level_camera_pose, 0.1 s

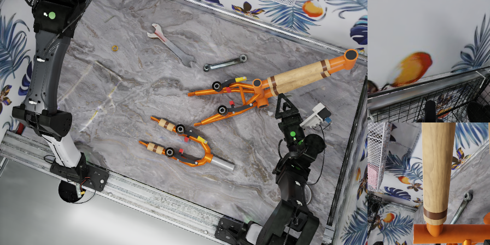R 316 993 318, -18 11 98, 43 90 -3, 86. L -363 702 610, -62 14 78, 74 -22 63, 11. Camera 1181, 0 97 25, 100 0 0
R579748330482511598543590497086 L409676402438514578574478563011

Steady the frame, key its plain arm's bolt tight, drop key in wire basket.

L407682406439513578576479562000
